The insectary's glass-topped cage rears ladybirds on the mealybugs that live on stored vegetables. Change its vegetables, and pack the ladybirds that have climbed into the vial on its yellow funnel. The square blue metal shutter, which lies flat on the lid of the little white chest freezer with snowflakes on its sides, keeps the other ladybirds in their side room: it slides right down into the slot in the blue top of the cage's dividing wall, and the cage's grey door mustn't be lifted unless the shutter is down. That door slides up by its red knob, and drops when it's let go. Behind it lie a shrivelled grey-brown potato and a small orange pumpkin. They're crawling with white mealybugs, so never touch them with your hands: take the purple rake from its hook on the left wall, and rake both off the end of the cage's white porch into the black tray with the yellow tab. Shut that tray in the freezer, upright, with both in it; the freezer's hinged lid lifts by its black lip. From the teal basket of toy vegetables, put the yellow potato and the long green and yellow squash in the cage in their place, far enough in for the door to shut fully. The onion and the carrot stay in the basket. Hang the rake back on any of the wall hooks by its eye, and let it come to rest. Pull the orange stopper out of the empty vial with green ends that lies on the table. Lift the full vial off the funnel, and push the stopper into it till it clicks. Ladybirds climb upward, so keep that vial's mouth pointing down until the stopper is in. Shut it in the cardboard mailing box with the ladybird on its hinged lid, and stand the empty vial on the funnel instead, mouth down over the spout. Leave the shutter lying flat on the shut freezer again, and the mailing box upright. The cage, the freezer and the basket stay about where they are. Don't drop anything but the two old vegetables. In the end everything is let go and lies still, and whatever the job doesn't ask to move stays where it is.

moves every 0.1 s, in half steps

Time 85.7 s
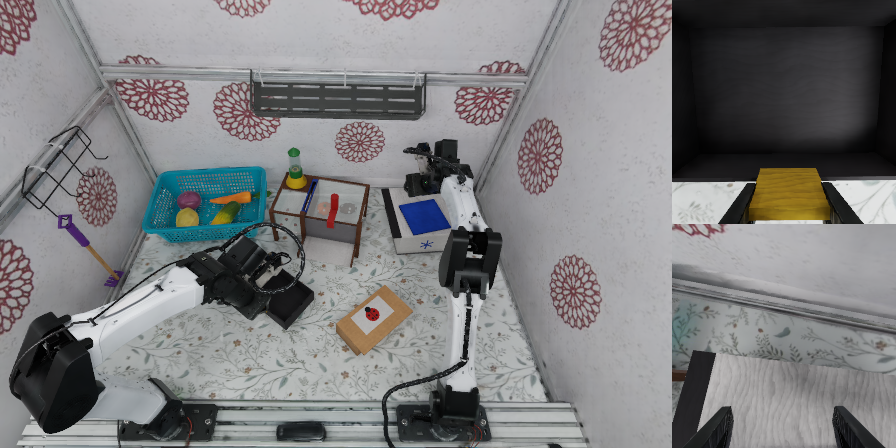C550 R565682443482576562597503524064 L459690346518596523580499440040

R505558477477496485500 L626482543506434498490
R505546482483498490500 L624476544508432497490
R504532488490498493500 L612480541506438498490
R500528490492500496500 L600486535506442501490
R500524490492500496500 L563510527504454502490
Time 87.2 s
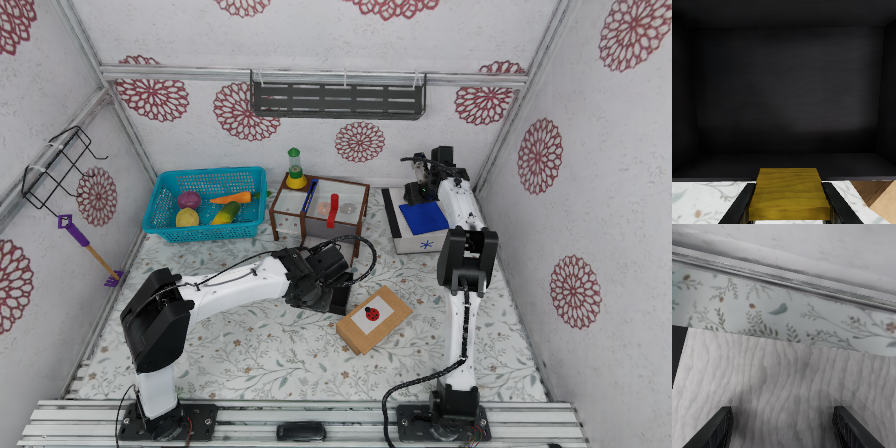C550 R566690441485581557597500525064 L490696351509596526597497477040

R500514493493500497500 L493500515508496504490
R500514493493500497500 L495500513508496504490
R500514493493500497500 L493500515508496504490
R500514493493500497500 L493500515506496505490
R498514494493500497500 L493500515506496505490
R500514493493500497500 L494500512506498505490
R499512491494500499500 L493500515506498505490
R499512491 L494500512506498505490
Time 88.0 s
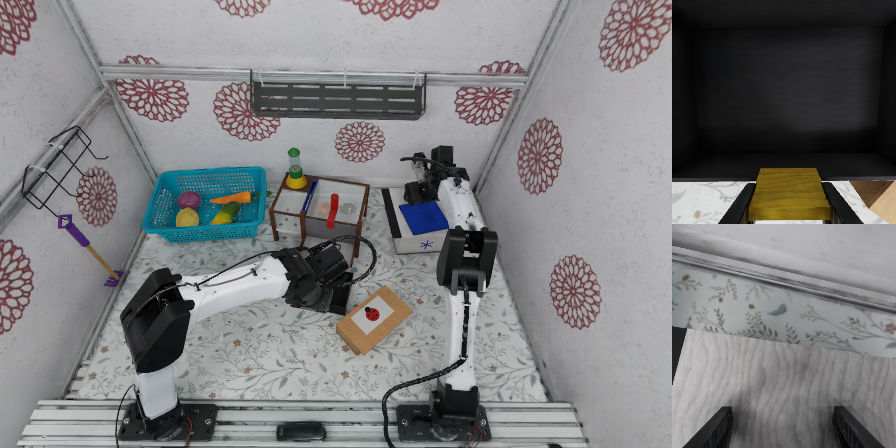C550 R566690441485581557597500525064 L490696351509596526597497478040

R499512491 L494500512506498505490
R497526492493500497500 L493514517503498505490
R498538494492500496500 L491530519502498506490
R500542486488500496500 L492542523500500507490
R501546477482500495500 L491550526
R505544465478502496500 L499532540500500503490
R508542455474504494500 L507514551
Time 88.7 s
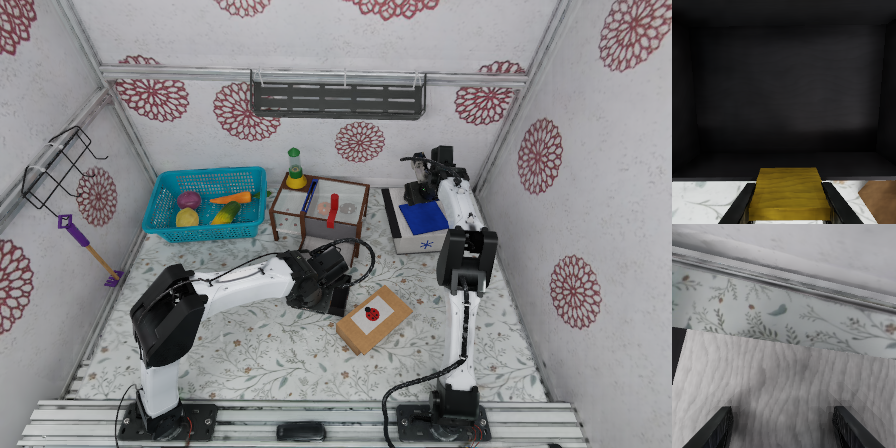C550 R566690441485581557597500525064 L490703353507597525598499478040

R511538446468508493500 L509504557
R514536434464512494500 L509502557
R517538427461516493500 L503502547
R516538425461516493500 L503500539
R518538418461518493500 L500500527501504504522
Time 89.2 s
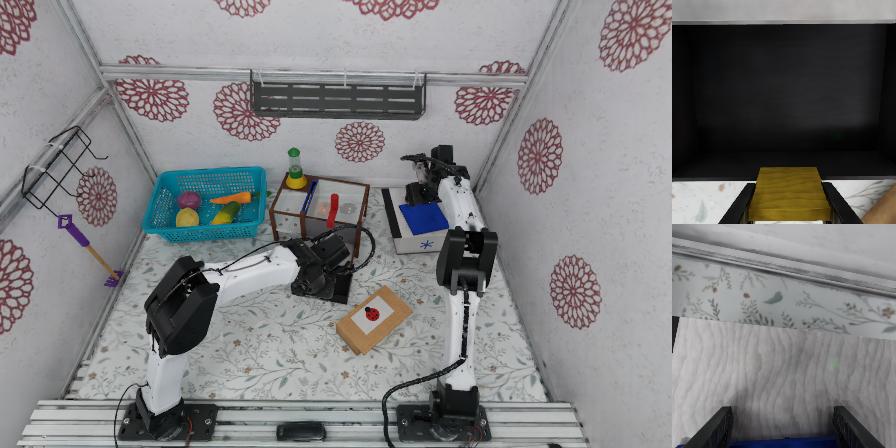C550 R568690439489584553598500521064 L492703362508596525598497479042

R520540407457518494500 L498500518501504504522
R521540402457520494500 L494500512501502504517
R522540399455520495500 L495500511
R517526412462516498500 L495500511
R511510429468514500500 L494500512
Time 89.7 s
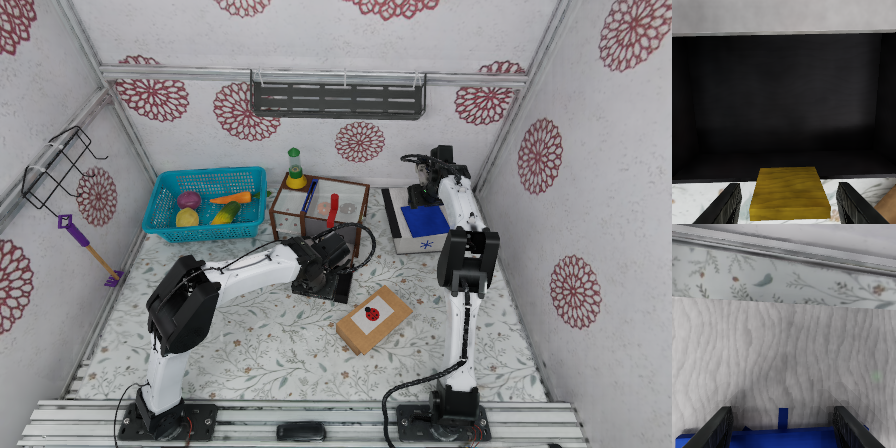C550 R569690435494587549599498516064 L492703362508596525597497478060

R505498441474510501500 L493500510
R502488447480510502500 L493502510
R501476460488508504500 L493470500
R500466473495506503500 L491440491502500503500
R500462476498506504500 L481410484505504507500
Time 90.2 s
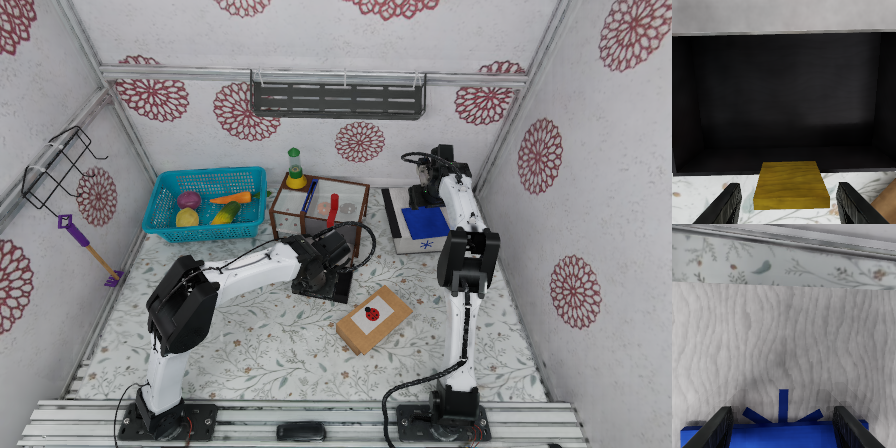C550 R570689432495589545599499514064 L492701362507597524598498478060

R498456477500504503500 L469386478507506507500
R499458478 L423388488514516520495
R502458479 L382402500517528532495
R502458479 L349426511518536546500
R502458479 L329446518516540557500
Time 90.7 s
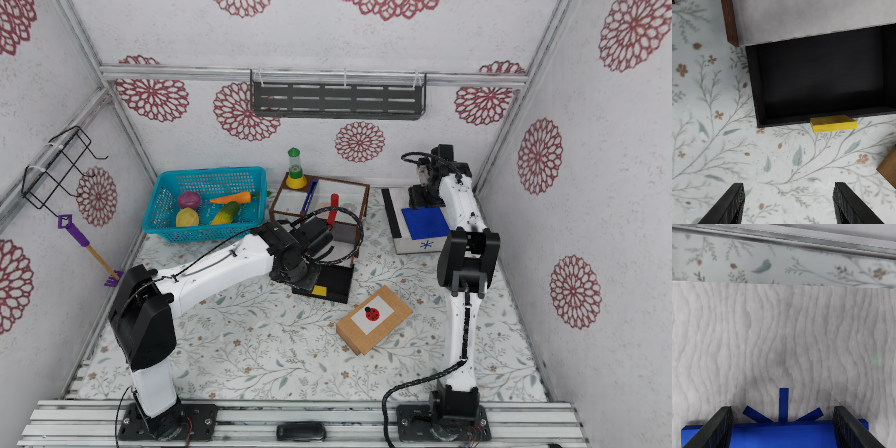C550 R570689432495589545599499514064 L478683360501595530594509467056

R499458478 L327452522511544564500
R499458478 L333450520507548566500
R500460483 L335444519503550567500
R502462489 L333442517498550567500
R501460494506502501500 L332440516492548569500
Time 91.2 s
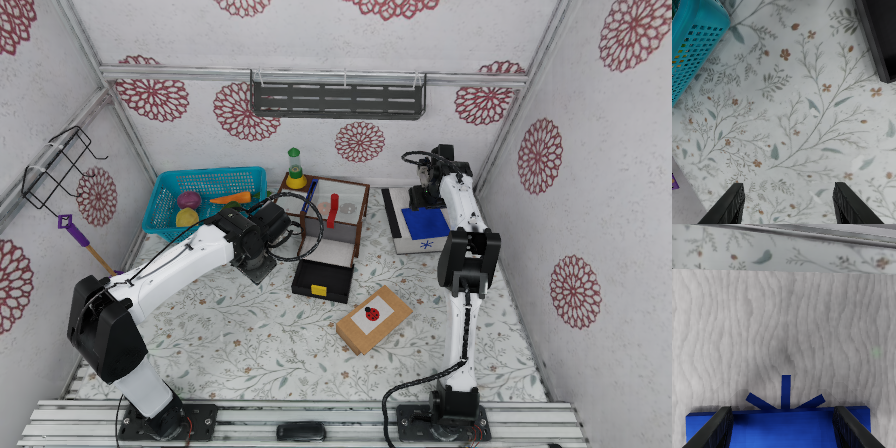C550 R569689430494590543599500513064 L451676364481592535577536448056

R502460496507502500500 L334438514488548570500
R502460496507502500500 L336438513481546570500
R502460496507502500500 L337434512475546569500
R502460496507502500500 L340432513470546568500
R502460496507502500500 L341428514466544566500
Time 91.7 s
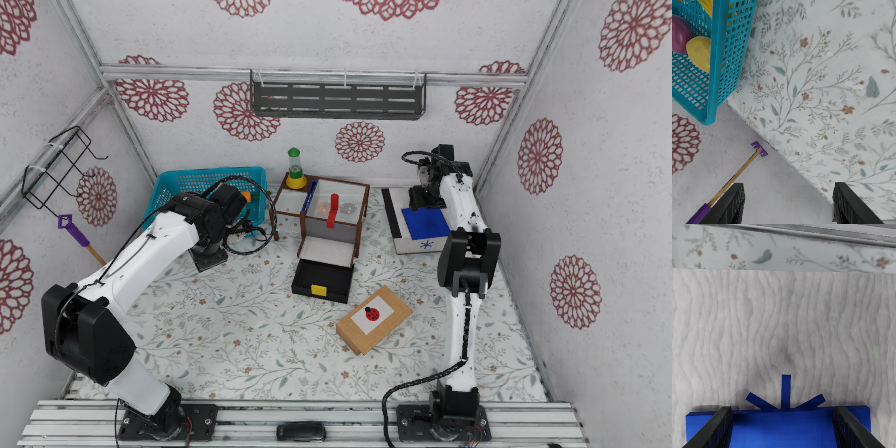C550 R569688430494590543599500513064 L418667369456585531544550425056

R502460496507502500500 L344428512460544565500
R500464497506502501500 L344430512455542564500
R500478497 L348432510447538560500
L349438511441536559500
R501504502 L352442509433534554500
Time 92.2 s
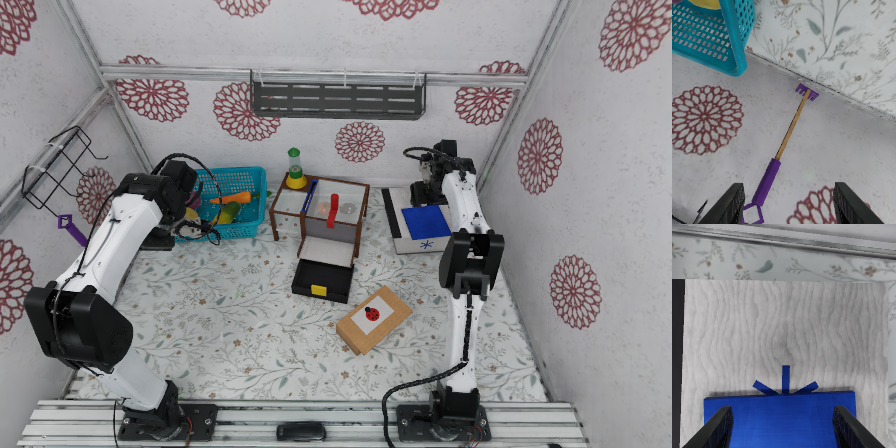C550 R569683429495589545599500512064 L390656372437575521513537408056

R501504502 L355444507429532552500
R502502503 L367450506432528546500
R502502503 L379458505437524539500
R502502503 L410490500452520529500
R502502503 L433516498466514521500
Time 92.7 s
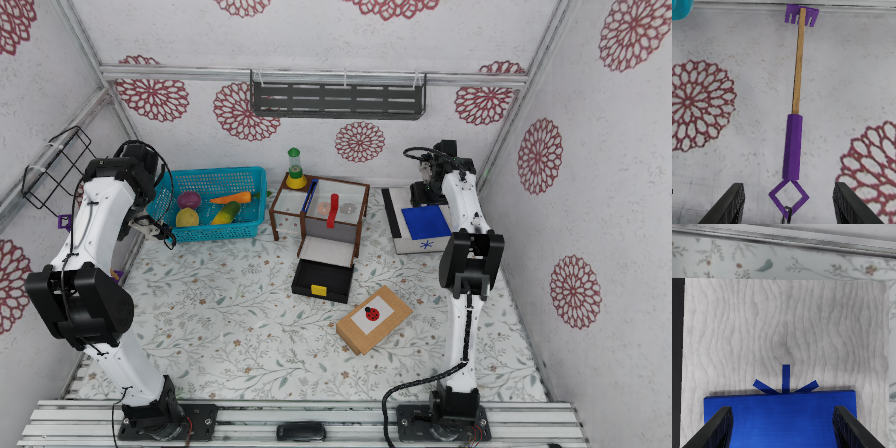C550 R569683429495589545599500512064 L367651374425566507496507400056

R502502503 L457528498480510517500
R502502503 L470524502489506512500
R502502503 L476502505498502511500
R502502503 L481484501502500510500
R502502503 L483480497502500510500
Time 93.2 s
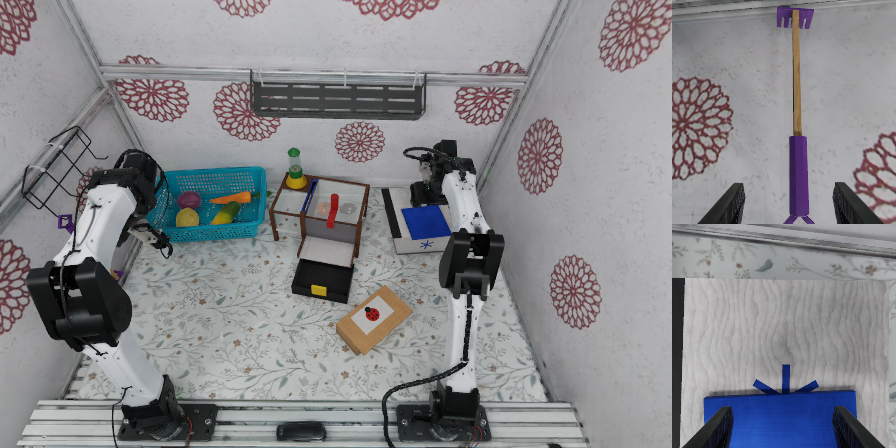C550 R569683429495589545599500512064 L365658376425565507491500400056

R502502503 L484482492500498510500
R502502503 L485482489500498510500
R502502503 L486478488500498510500
R502504503 L485478486500498510500
R502504503 L485476486500496510500
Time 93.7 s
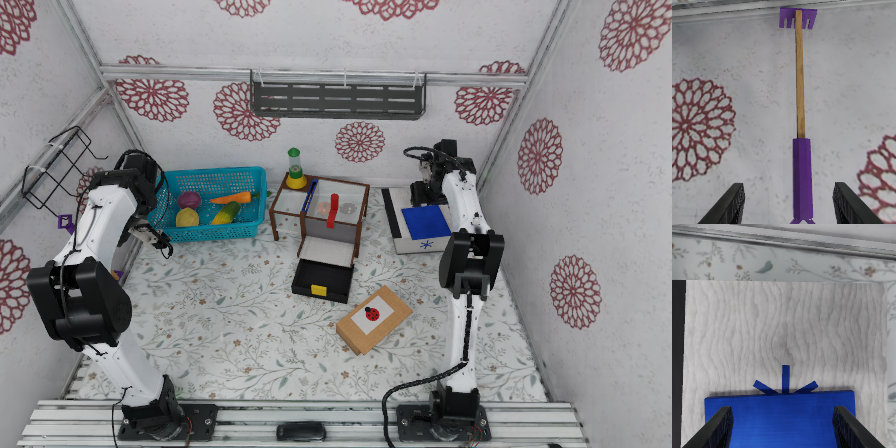C550 R569683429495589545599500512064 L365658376425565507491500400056

R501506502 L485476486500496510500
R501506502 L485476486500496510500
R501506502 L485476486500496510500
R501506502 L485476486499496508500
R501506502 L485476486499496508500
R495520521506496501500 L462478485500486510500
R489534537510492500500 L441480485501476512500
R487546541508490501500 L424484485500470510500
R484562536504490502500 L420498488497468510500
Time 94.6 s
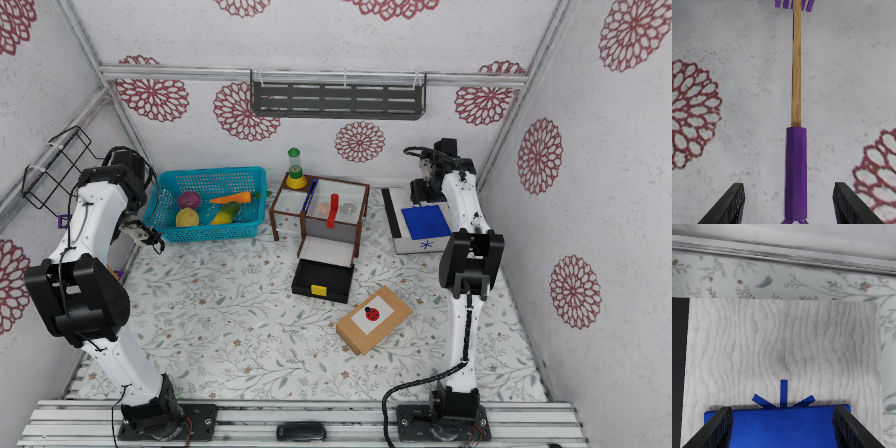C550 R569682432494586550599499513064 L357657376423564502500502400056

R486574525498490501500 L433504488495478506500
R489586515493492500500 L446500489495486506500
R491588509490494500500 L456494490496492508500
R490586507487494499500 L459490494496496508500
R493584500484494499500 L469490498496498508500
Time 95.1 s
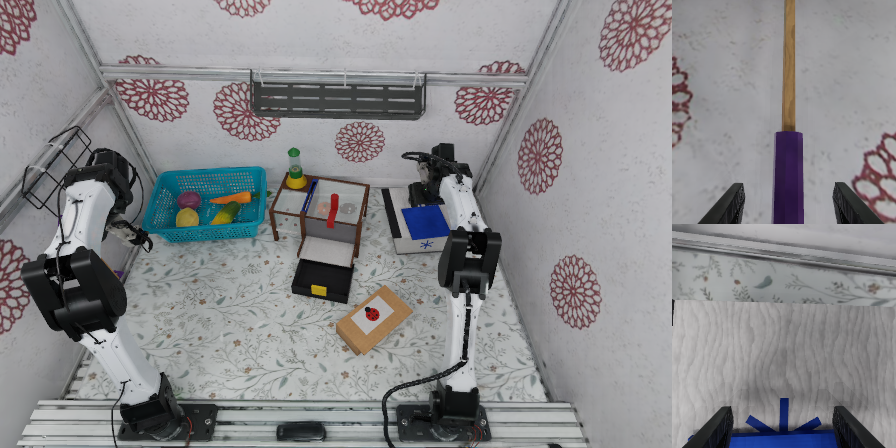C550 R569688434494587549599499514064 L349659374424564495508501400056

R494584492482494498500 L477492499496500508500
R496568481480496497500 L486492500496500505500
R499564471478496496500 L487494499496498505500
R500560461476496497500 L488494496495498506500
R500558451473496497500 L488494496496498505500
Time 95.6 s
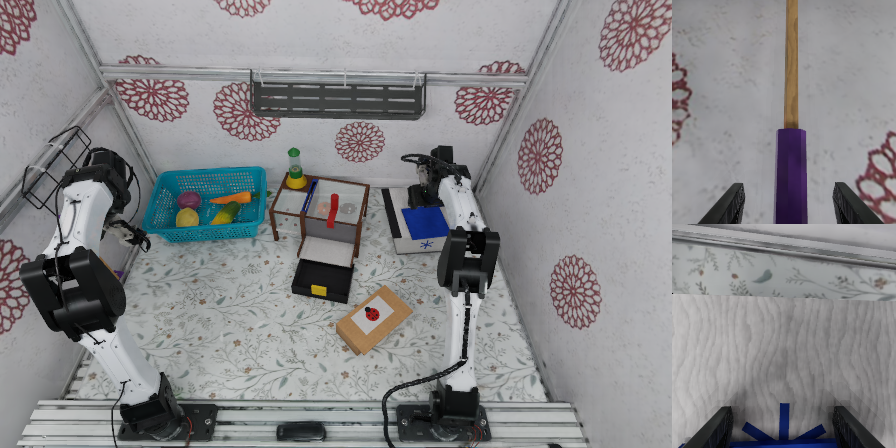C550 R569690434494587548599500514064 L348658375423564496507502400056

R500560441470498496500 L488494496496498505500
R500560431469498498500 L488494496496498505500
R503560424466498497500 L488494496496498505500
R503560424466500497500 L488494496496498505500
R505560423466500497500 L490494497496498505500
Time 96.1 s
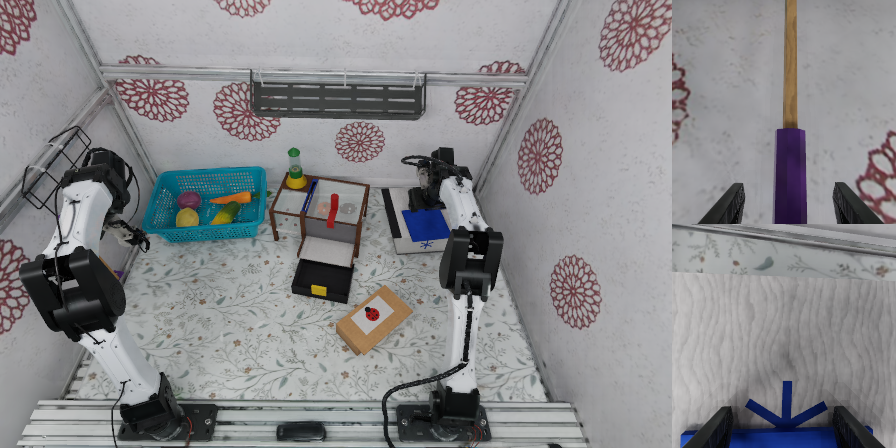C550 R569690430494589546599499514064 L348658375423564495507501400056

R506562422466502497500 L492494499496498505500
R506562429466502497500 L494494499
R506564439469502498500 L496494498
R502554462473500500500 L497496495
R499544478477498499500 L498496497
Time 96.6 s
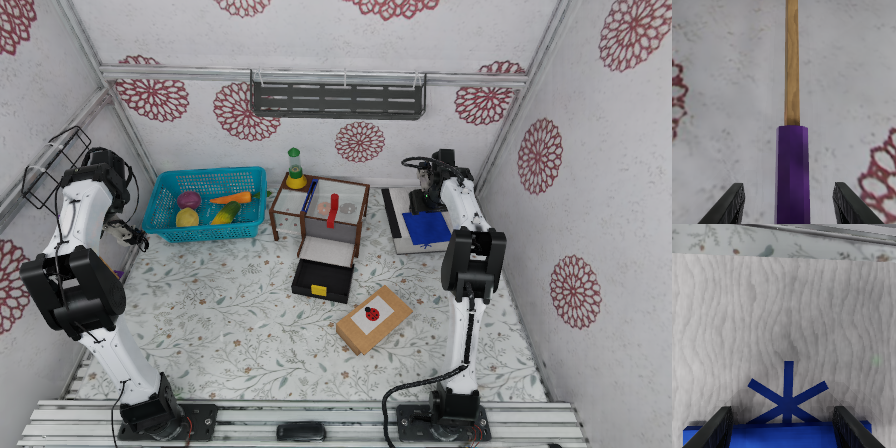C550 R569689427495590544599499514064 L347658375422563495507501400056

R496532491480496499500 L498496497
R494526509488496501500 L498498497
R493510515500496503500 L499498496
R492494513507496503500 L499498496
R498470504526498506500 L499498496
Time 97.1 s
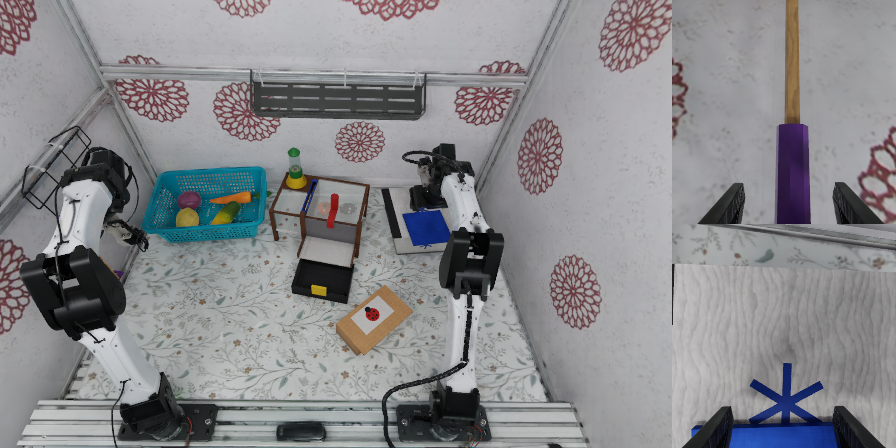C550 R569687428494590544599499514064 L347658375422563495508501400056

R500442500547500511500 L499498496
R506422488554510525486 L499498496
R515396504563522537486 L499498496
R519406509556530548482 L499498496
R516434498545532557489 L499498496
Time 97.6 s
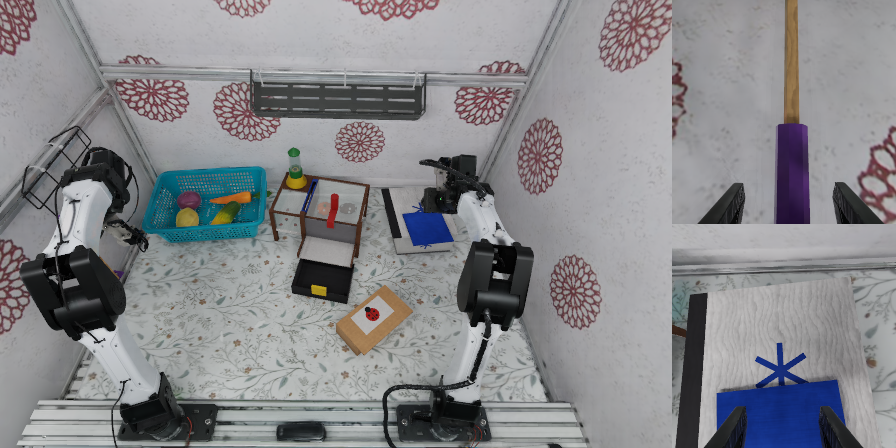C550 R573676421488575565599514503043 L347658375422562494508500400056

R512458489534530562494
R510464483531530564500
R511462480532528566500
R513462476533526567500
R513464474533522567500
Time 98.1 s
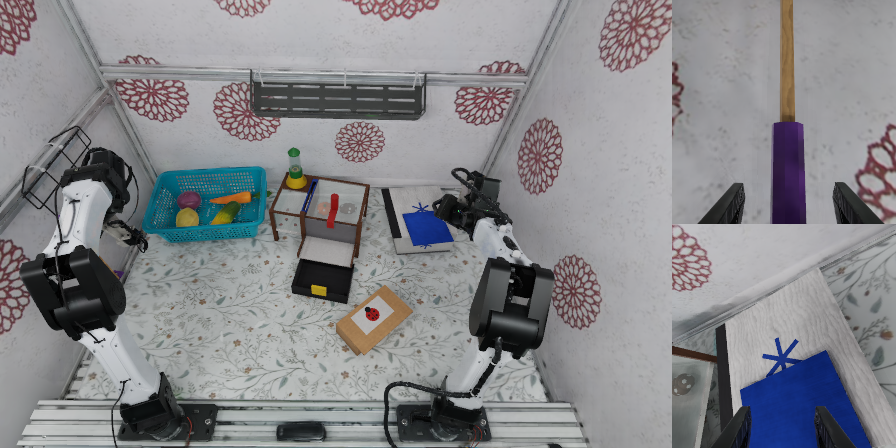C550 R578673413479560578585550484040 L347658374422562494508500400056

R515468472531520569500
R514476471531516569500
R513480466531514571500
R515490462530510570500
R516494457530506570500
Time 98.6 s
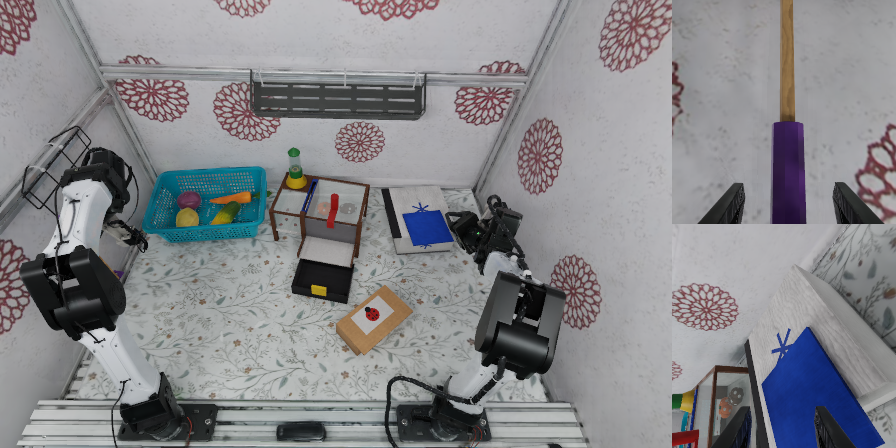C550 R584676403472540587551583478040 L347657374422562494508500400056

R518504453528502571500
R517516448528498571500
R514528451526494565500
R509546454523490560500
R498546470519488541500
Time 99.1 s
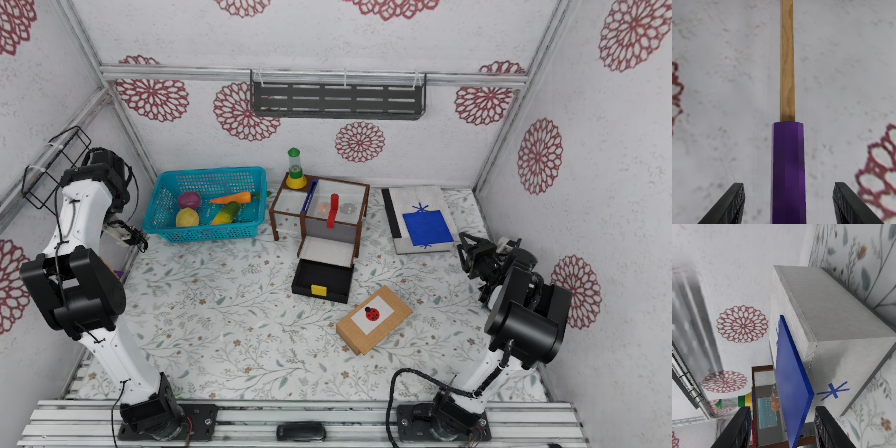C550 R590686393466519592508598483040 L347657374422562494508500400056

R491538484518488522500
R487520495518490505500
R488518496516492498500
R490514493512494496500
R490516493508496497500
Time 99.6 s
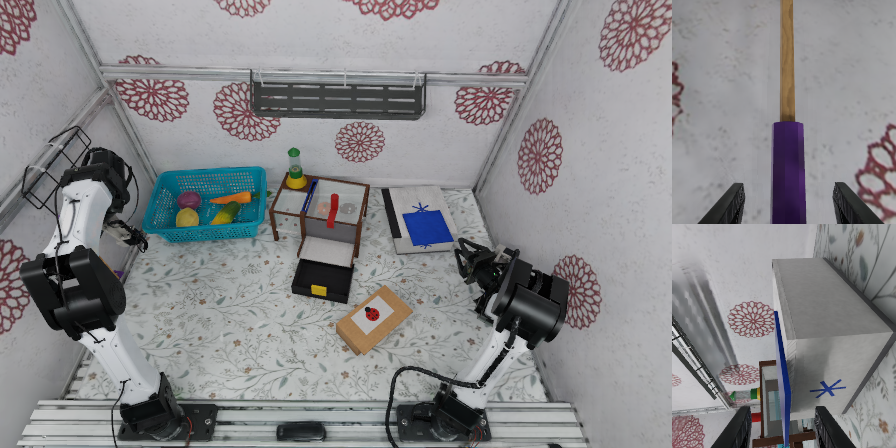C550 R590689393462509592502600491040 L347657374422562494508500400056

R491514491505496497500
R491518491
R490522490
R491522491
R493524490
R493524490
R491524491
R493524490
R493524490
R493524490
R493524490
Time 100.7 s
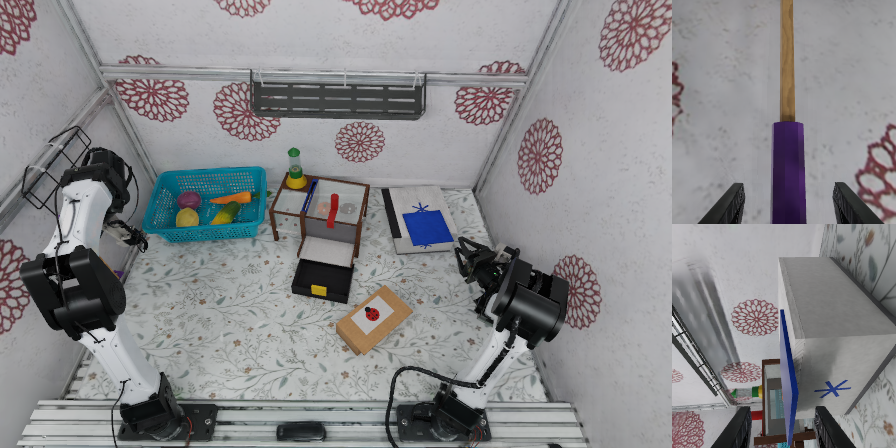C550 R589688393461508592503600493040 L347658374422562494508500400056

R485520506503498500508
R479516522507500503508
R481506525508500501505
R480494531510500500500
R487482534512502499500
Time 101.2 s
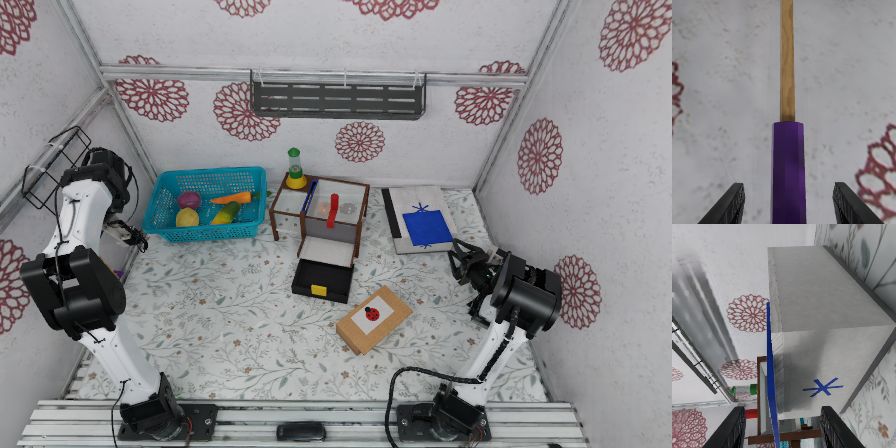C550 R586691395459506591500600493048 L347658374422562494508500400056

R493482532510504498500
R494490529506504498500
R494494526
R494496526
R492500527
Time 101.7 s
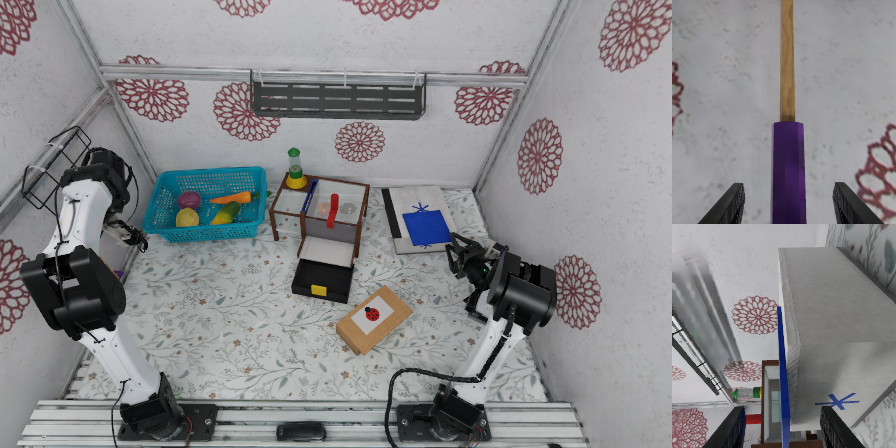C550 R585690398460504591501600496048 L347658374422562494508500400056

R492502527
R495502523
R497500520
R498502514
R499502513
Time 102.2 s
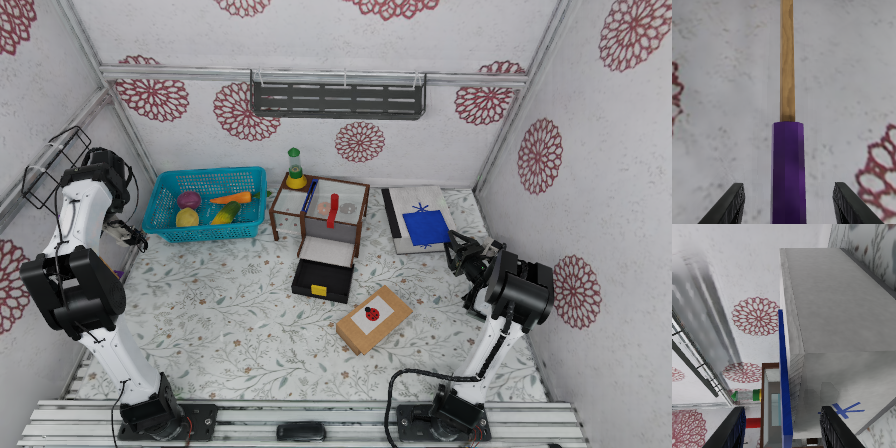C550 R584690400460504592501600497048 L347658374422562494508500400056

R498502511
R498502511
R498502511
R498502511
R498502511
R497504510
R499504506
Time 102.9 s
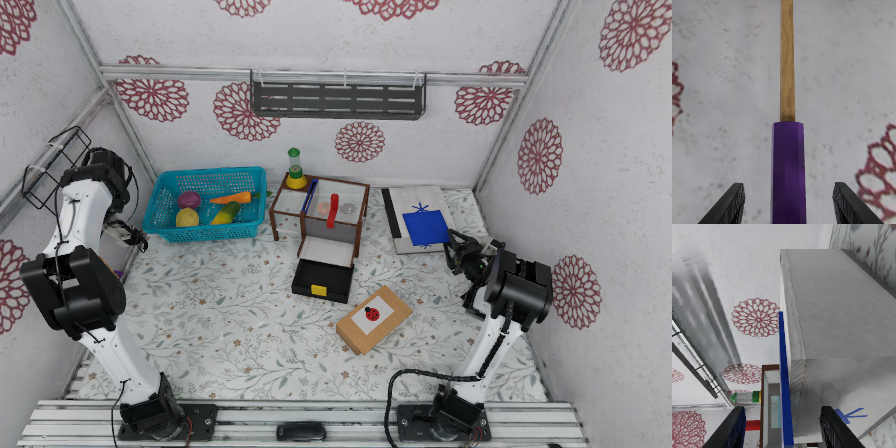C550 R584690401460504592501600497048 L347658374422562494508500400056

R500504503
hold
hold
R500500503500498500460
R500500503500498500460
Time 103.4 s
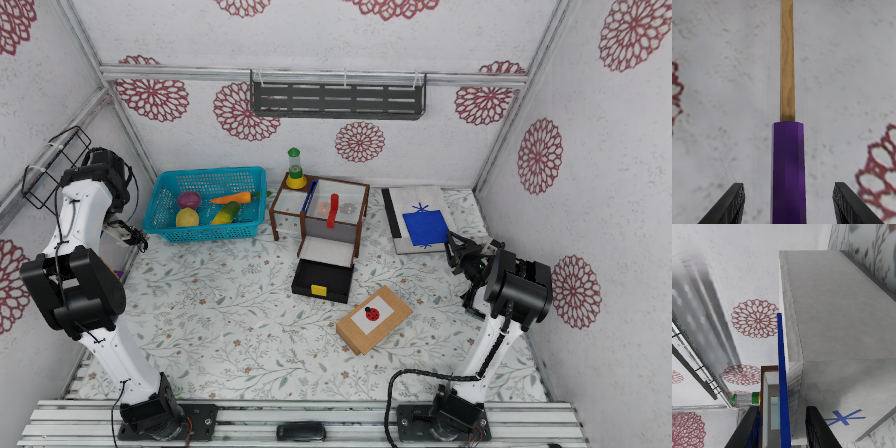C550 R584690402461504592501600497018 L347658374422562494508500400056

R498500501500498500472
R499502498500498500494
R499500498500498500495
R499502498500498500495
hold
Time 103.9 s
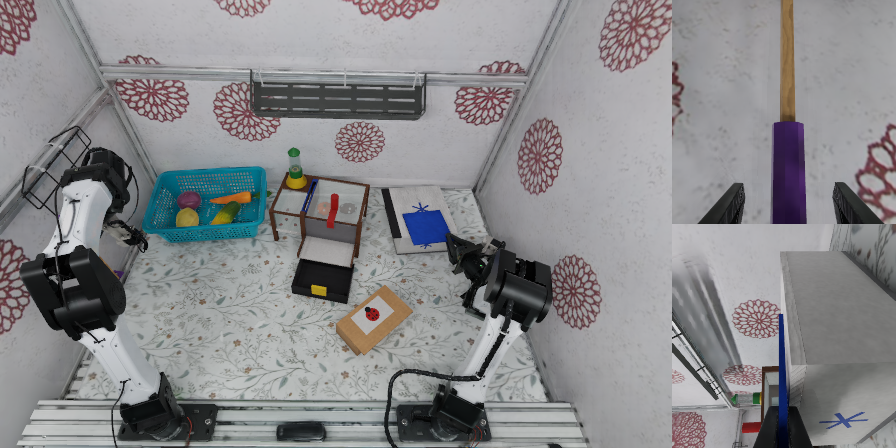C550 R584690402461503592501600497005 L347658374422562494508500400056

R499470498502498499496
R497438500503498498496
R496408498
R494382499507500495496
R473358507511502488496
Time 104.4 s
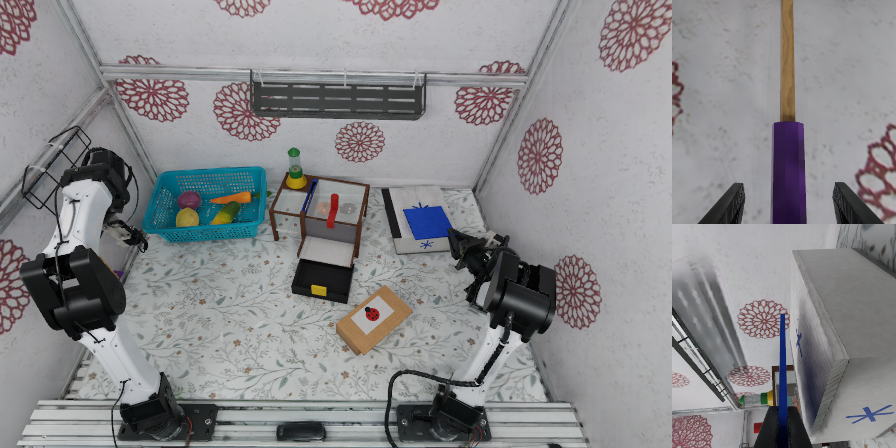C550 R584682402461505592500600494005 L347658374422562494508500400056

R451352517512504482496
R424358527510508476496
R410368532508512473496
R407380531505518469496
R408388529503522466496
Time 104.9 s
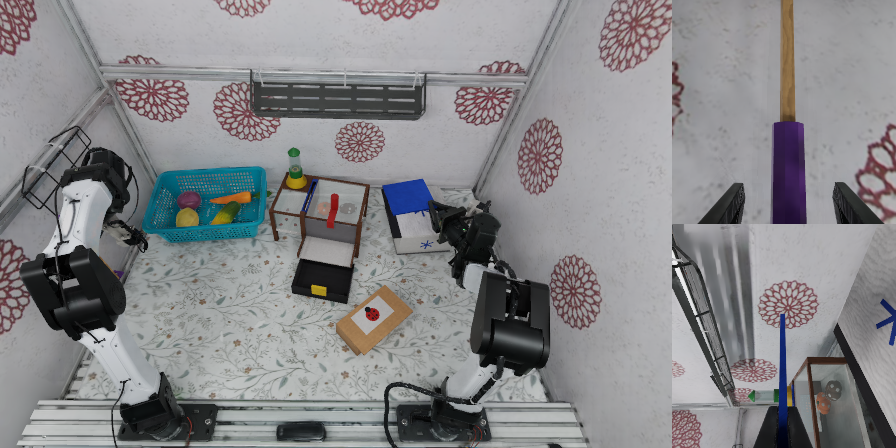C550 R563660408462509592513599495005 L347658374422562494508500400056

R410390525502526462496
R411388519503526456496
R410392515503526452496
R410396512503528449496
R411400506504526443496
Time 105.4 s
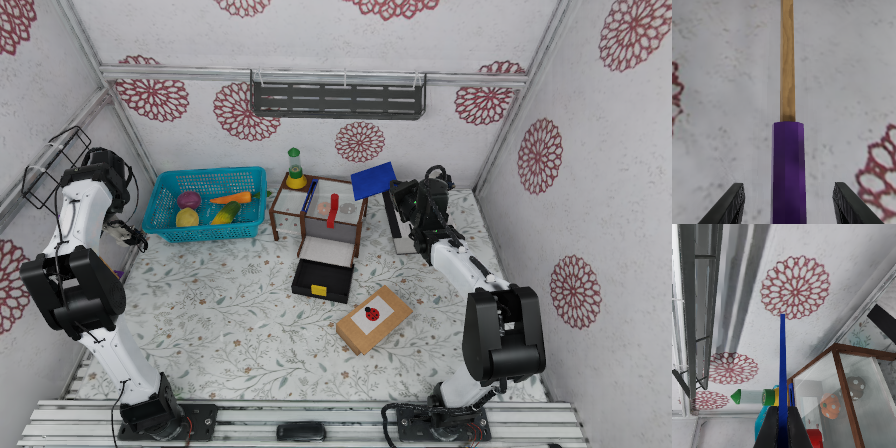C550 R537648413472524593539591488005 L347658374422562494508500400056

R409404503505526441496
R411420502503524434496
R410440500500524431496
R415456494500524427496
R420460488501524426496
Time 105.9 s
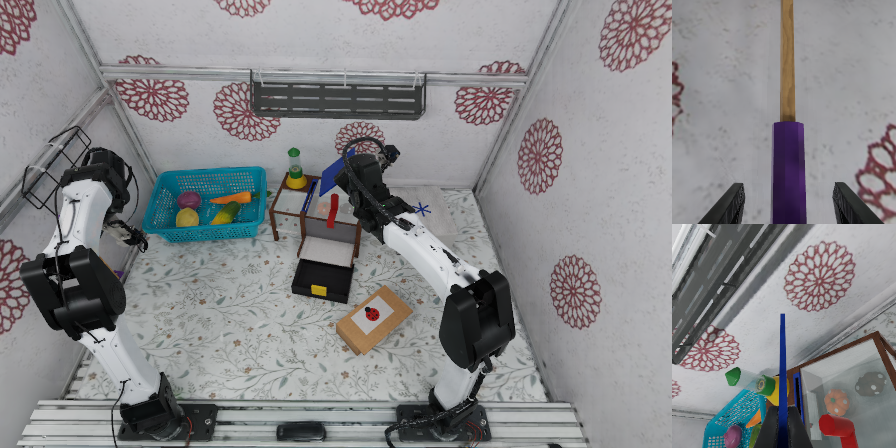C550 R509638413488534593572568485005 L347658374422562494508500400056

R427460483503522424496
R431460478506520425496
R434464473509520425496
R436472469511518426496
R443486467512518428496
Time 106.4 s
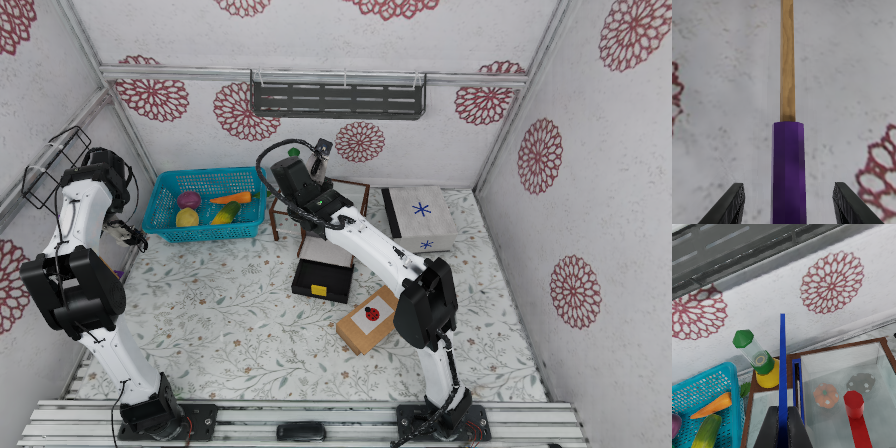C550 R485639408505535594595529484005 L347658374422562494508500400056

R447494466515518431496
R481490504515518448496
R513478542515516465496
R538468568515514482496
R553462578513514494496
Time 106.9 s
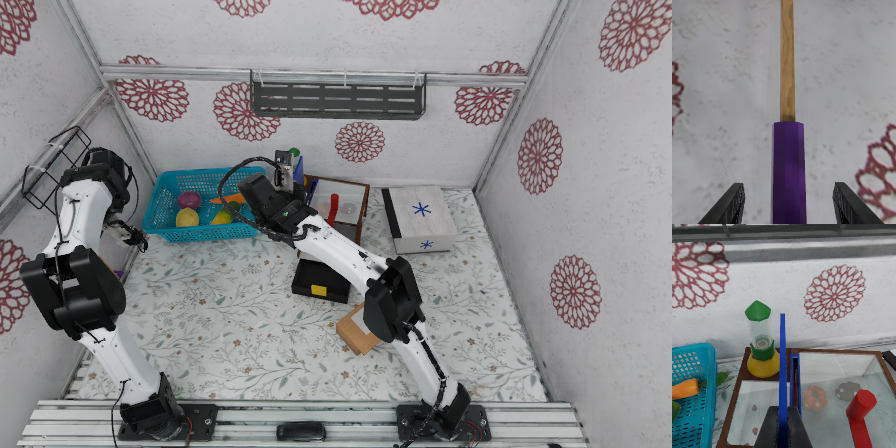C550 R476646411515531594599499484005 L347658374422562494508500400056

R546470565510512500496
R529484551506508505496
R516496533502504506496
R507504524499500506496
R510492517
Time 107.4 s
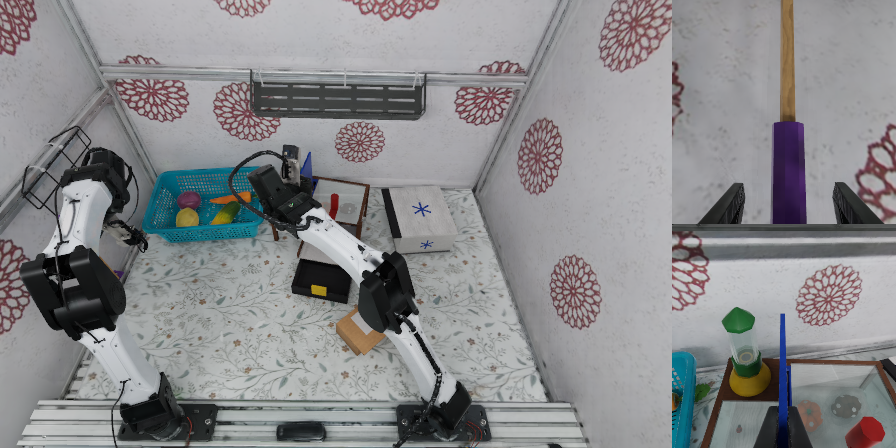C550 R479650418518531593598497482005 L347658374422562494508500400056

R514478512505502507496
R515478511505504507496
R514478510505504507496
R514478510503504505496
R516478508505504507496
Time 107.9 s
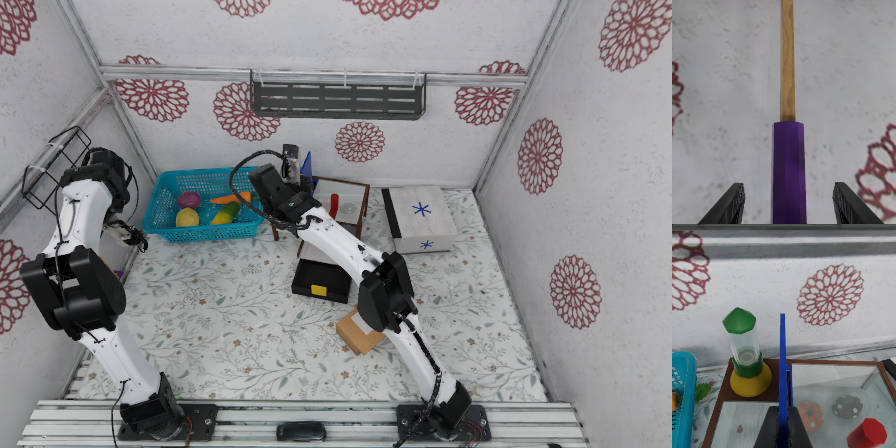C550 R479650419518532593598497482005 L347658374422562494508500400056

R516478508505504507496
R516478508505504507496
R516478508505504507496
R516478508505504507496
R516478508505504507496
R516478508505504507496
R515478507505504507496
R512480506505502504496
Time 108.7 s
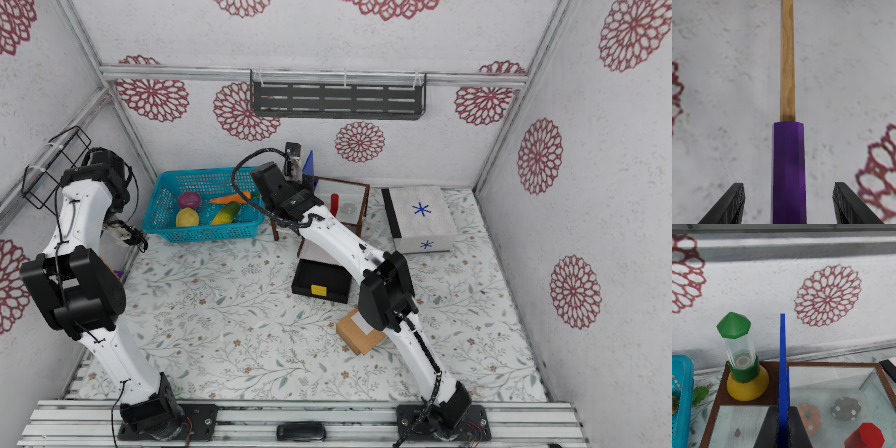C550 R481649420519532593598498481005 L347658374422562494508500400056

R506482501505502504496
R500484497
R499484498
R499484498
R499484498
R499484498
R499484498
R499484498
R499484498
R499484498
R499484498
R499484498
R499484498
R499484498
R499484498
R499484498
R499484498
R500486497
R500486497
